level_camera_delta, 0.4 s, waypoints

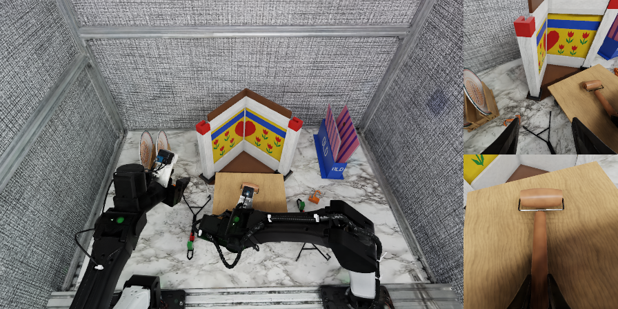R 32 757 389, 14 66 74, 96 9 -26, 18. L -158 607 433, 43 42 80, 88 1 -48, 56. Camera 873, 0 76 65, 100 0 0

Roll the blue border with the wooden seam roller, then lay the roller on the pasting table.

R514506500501501491486 L500500500499500500499
